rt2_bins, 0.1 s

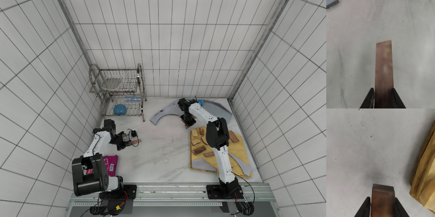R 424 -137 46, 5 -13 -99, -84 -54 3, 29. L 260 265 86, 21 -49 -85, -95 -32 -6, 25. Camera -115 49 892, 64 0 -77, 0 -100 0

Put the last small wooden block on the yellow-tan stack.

0 122 119 134 128 127 129 255 124 107 129 126 129 127 255
